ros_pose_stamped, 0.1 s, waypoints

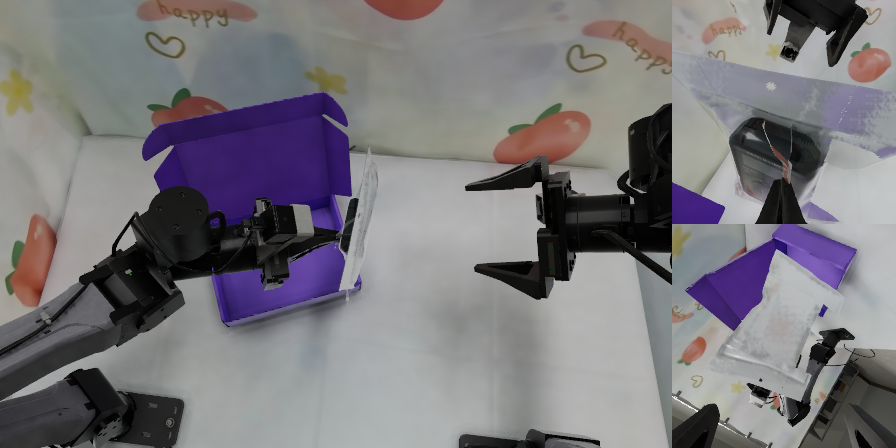R 251 -165 287, 8 85 -51, -79 -26 -55, 92. L 241 7 231, 30 -93 -19, -95 -28 -14, 1. Camera 36 -23 786, 37 4 -93, 11 -99 0
right_pose: {position: {x: 0.2510, y: -0.1655, z: 0.2873}, orientation: {x: -0.770, y: 0.404, z: 0.189, w: 0.456}}
right_gripper: {position: 0.0920}
left_pose: {position: {x: 0.2408, y: 0.0074, z: 0.2305}, orientation: {x: 0.591, y: -0.497, z: 0.540, w: 0.336}}
left_gripper: {position: 0.0015}

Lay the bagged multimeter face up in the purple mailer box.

right_pose: {position: {x: 0.2485, y: -0.1942, z: 0.2784}, orientation: {x: -0.840, y: 0.349, z: 0.088, w: 0.407}}
left_pose: {position: {x: 0.2459, y: 0.0448, z: 0.2087}, orientation: {x: 0.676, y: -0.511, z: 0.459, w: 0.267}}
left_gripper: {position: 0.0000}
